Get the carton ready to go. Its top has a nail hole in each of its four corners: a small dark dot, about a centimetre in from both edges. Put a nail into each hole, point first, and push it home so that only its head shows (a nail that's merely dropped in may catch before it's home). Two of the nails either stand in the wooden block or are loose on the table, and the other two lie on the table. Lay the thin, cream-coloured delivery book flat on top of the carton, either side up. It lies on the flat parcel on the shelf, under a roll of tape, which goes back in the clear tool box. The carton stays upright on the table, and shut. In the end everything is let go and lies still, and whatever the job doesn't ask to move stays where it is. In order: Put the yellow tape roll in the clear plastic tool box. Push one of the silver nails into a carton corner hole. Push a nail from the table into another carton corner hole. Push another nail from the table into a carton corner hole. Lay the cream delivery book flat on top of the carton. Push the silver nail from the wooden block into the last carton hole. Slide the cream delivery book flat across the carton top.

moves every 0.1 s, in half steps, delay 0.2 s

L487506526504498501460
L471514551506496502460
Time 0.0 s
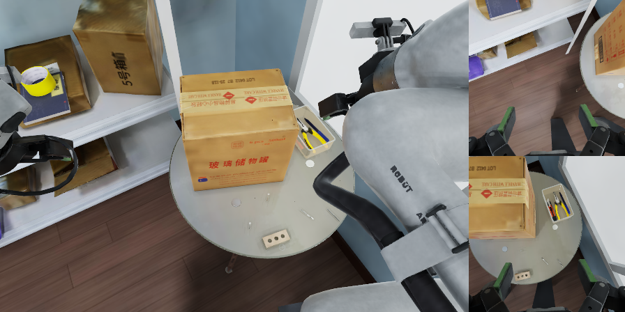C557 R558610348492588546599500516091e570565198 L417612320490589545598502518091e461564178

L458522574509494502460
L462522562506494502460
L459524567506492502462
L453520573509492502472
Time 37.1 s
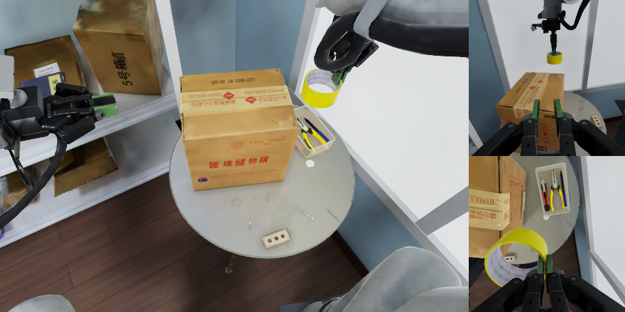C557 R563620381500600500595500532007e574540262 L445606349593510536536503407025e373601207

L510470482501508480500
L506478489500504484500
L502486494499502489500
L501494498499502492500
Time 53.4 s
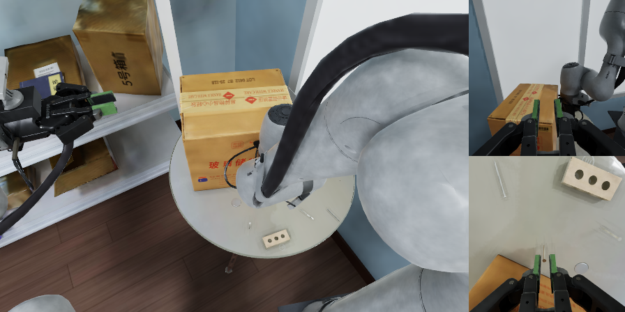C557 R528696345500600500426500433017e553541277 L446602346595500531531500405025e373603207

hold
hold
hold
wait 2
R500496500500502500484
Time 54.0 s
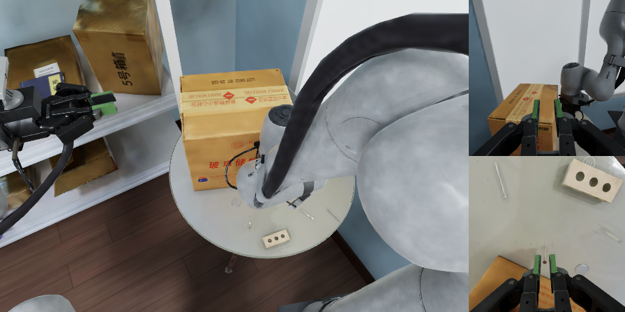C557 R529696344501600500426501432017e553541277 L446602346595500531531500405025e373603207

R500496500500502500484
R500496500500502500487
hold
hold
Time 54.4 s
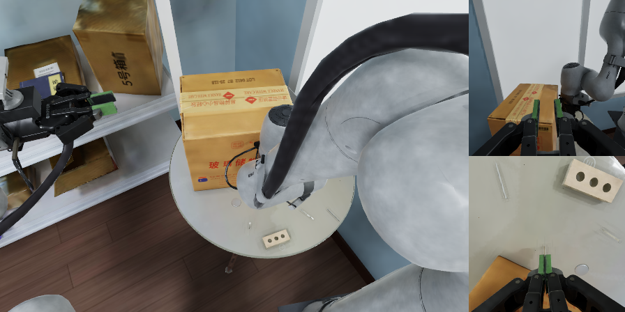C557 R529696344501600500426501432005e553541277 L446602346595500531531500405025e373603207

hold
hold
hold
hold
hold
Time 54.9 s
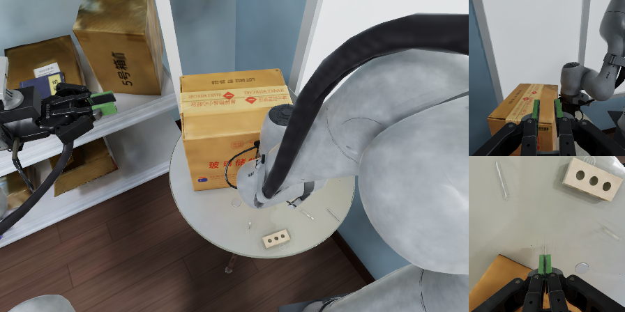C557 R529696345501600500426501433005e553541277 L446602346595500531531500405025e373603207

hold
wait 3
R499478494
R500454490
R503418474500498500496
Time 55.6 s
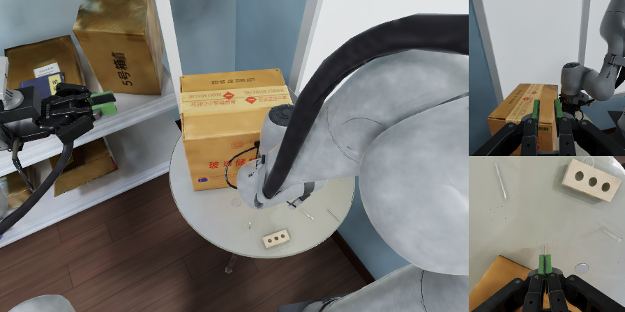C557 R529695344501600500426501433005e554541275 L446602346595500531531500405025e373603207

R506392458502496501496
R505394453503480503496
R505408450505464504496e549498351
R505430455503452503496e537504378
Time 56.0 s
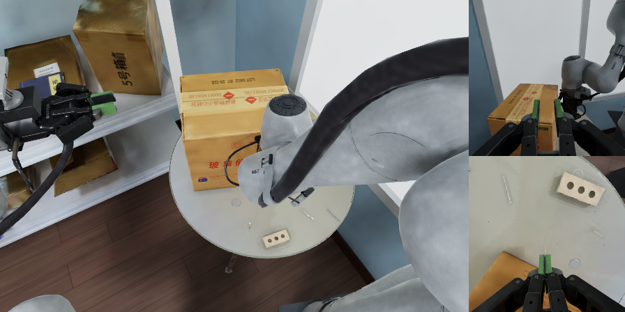C557 R529684341502600498427500431005e559539263 L446602346595500531531500405025e373603207

R507448462502446504496
R507456472502444504496
R504458480499444504496
R503452484499442504496
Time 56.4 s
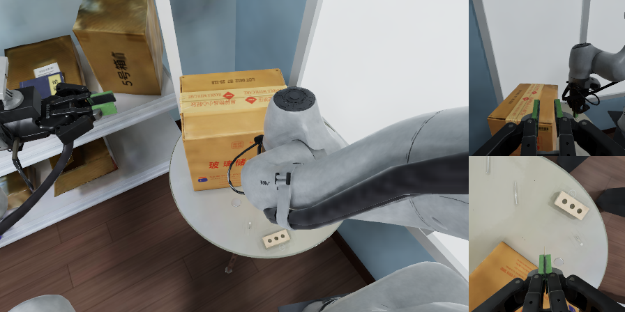C557 R530674335502600500446501416005e566540247 L446602346595500531531500405025e373603207

R499446489499442504496
R499438492502440504496
R498432496502440504496
R497426500502440504496
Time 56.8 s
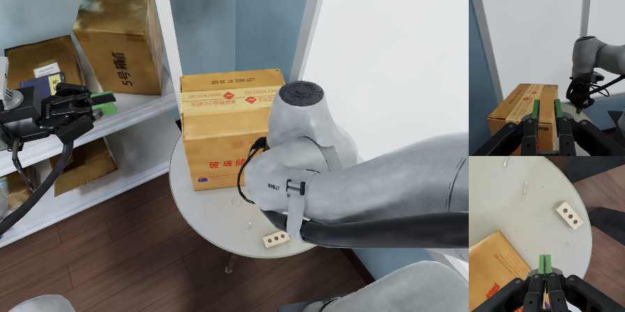C557 R531668332502600500471500404005e571542238 L446602346595500531531500405025e373603207

R495420503500440503496
R497426507500440503496
R497432510500440503496
R496440515499440504496
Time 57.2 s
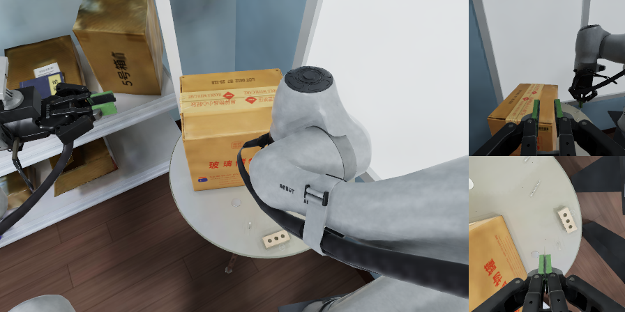C557 R531657331502600501499501400005e577545231 L446602346595500531531500405025e373603207

R496444517497440503496e514504499
R498446522499440502496e509500508
R500446526499440502496
R500446531499438502496
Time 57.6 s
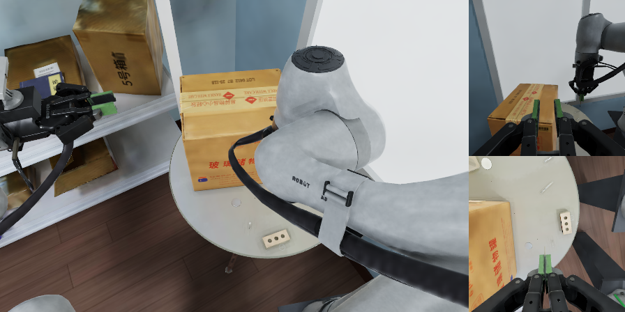C557 R531649331501600501527501404005e582547228 L446602346595500531531500405025e373603207

R501446534499438502496
R501446537499438502496
R501448540497440500496
R503448544497440500496
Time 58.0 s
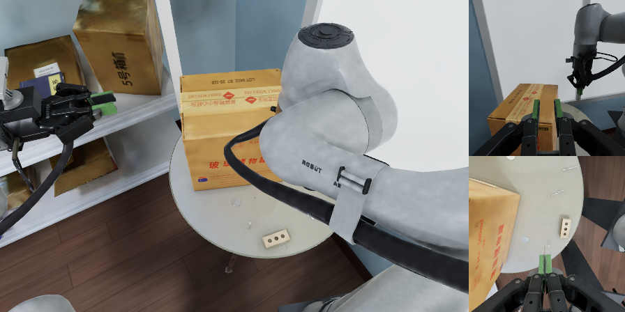C557 R533642334501600502553501416005e584548229 L446602346595500531531500405025e373603207

R504450549497440500496
R504452555497438500496
R505454561497438500496
R505456563497438497496
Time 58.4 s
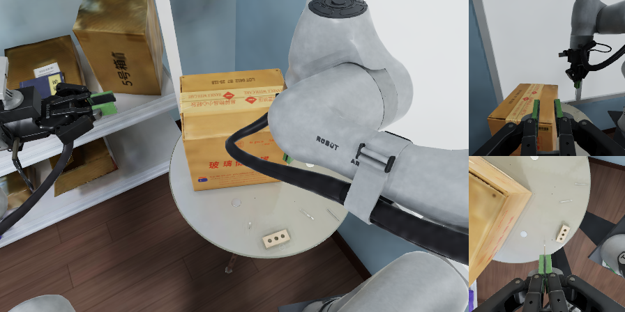C557 R534634338499600502575502434005e587548231 L446602346595500531531500405025e373603207

R505458566497440497496
R504460568497440497496
R504462568497440497496
R504462568498438496496
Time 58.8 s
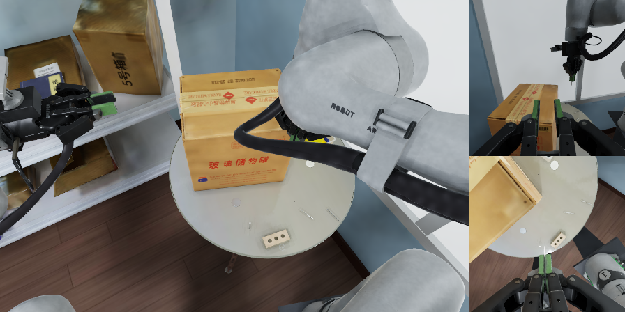C557 R536628345498600502591502458005e589547236 L446602346595500531531500405025e373603207

R504462568498438496496e466476560
R504462571498438496496e464476561
R505462573498440496496
R502478564498450496496
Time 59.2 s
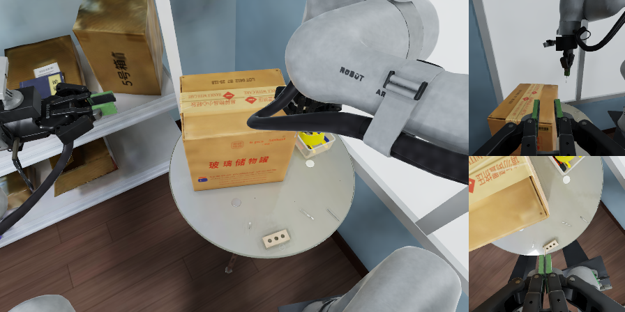C557 R539622351498600502599502485005e588545241 L446602346595500531531500405025e373603207

R497494552498462496496
R494508542498470496496
R494516536498474496496
R492516535500476497496
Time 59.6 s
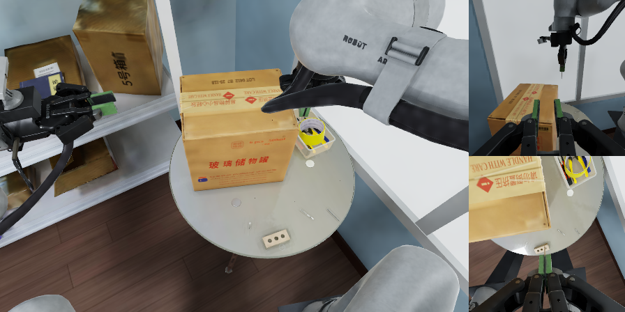C557 R540620356498600501600502504005e587544245 L446602346595500531531500405025e373603207

R491510534500482497496
R489504532501488498496
R489500532504490498496
R489500530504492498496
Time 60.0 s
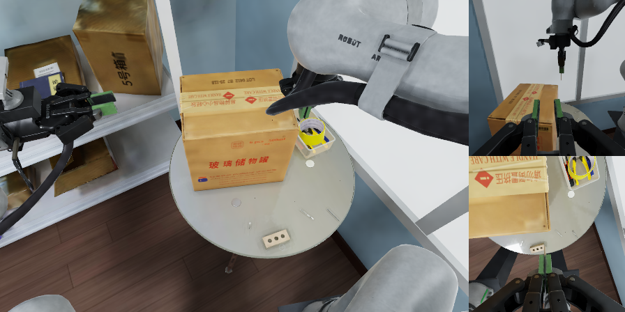C557 R541622357499600499599501511005e586544247 L446602346595500531531500405025e373603207

R489500530504492498496
R489500530503492500496
R489500527503494500496
R491502521
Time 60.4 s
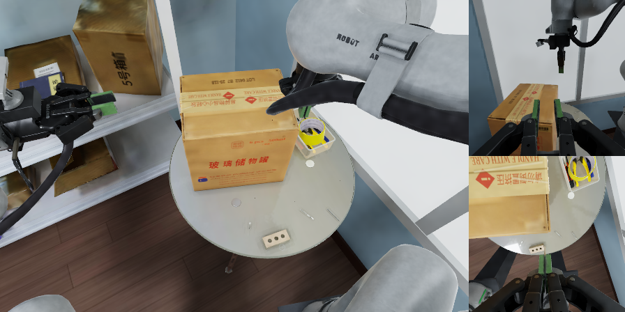C557 R540621358499600500599501513005e586543248 L446602346595500531531500405025e373603207

R494502511
R496502505
hold
R498498496
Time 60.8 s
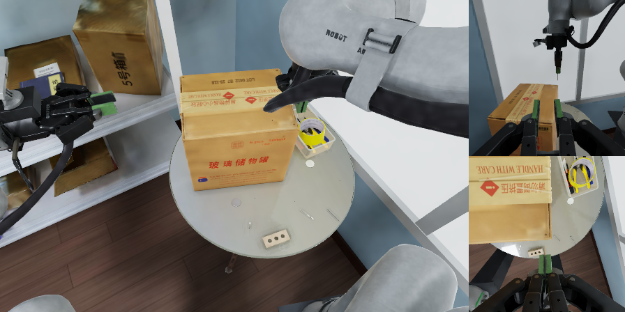C557 R539622361501600501599499515005e584542250 L446602346595500531531500405025e373603207

R497498495
R497498495
R497498495
R499498494
